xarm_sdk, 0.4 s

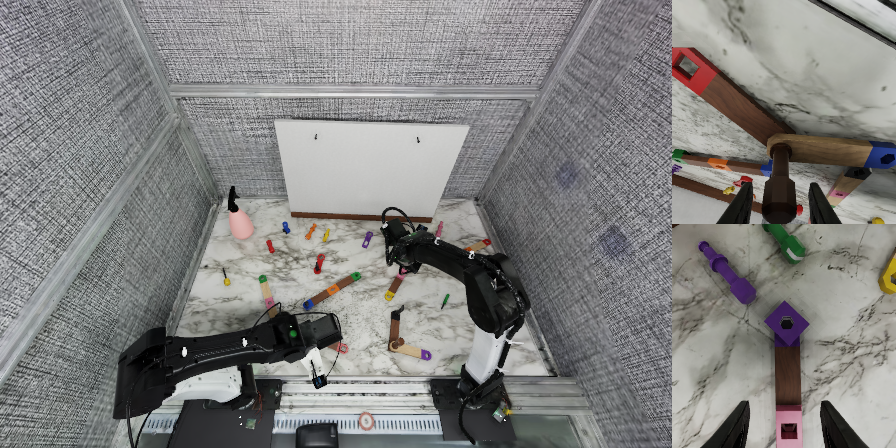R 392 -190 63, 41 -28 -87, -57 -82 0, 50. L 130 132 76, 39 -6 -92, -35 92 -20, 39. Camera -124 59 886, 64 0 -77, 0 -100 0
right.set_servo_cartesian([392.3, -190.5, 63.0, -179.8, -29.8, -35.0])
right.set_gripper_position(455)
left.set_servo_cartesian([130.2, 131.8, 75.6, -167.5, 19.6, -155.1])
left.set_gripper_position(358)

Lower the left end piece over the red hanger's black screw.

right.set_servo_cartesian([396.4, -197.4, 63.3, -180.0, -32.0, -33.4])
right.set_gripper_position(459)
left.set_servo_cartesian([130.2, 131.8, 75.6, -167.4, 19.6, -155.0])
left.set_gripper_position(347)
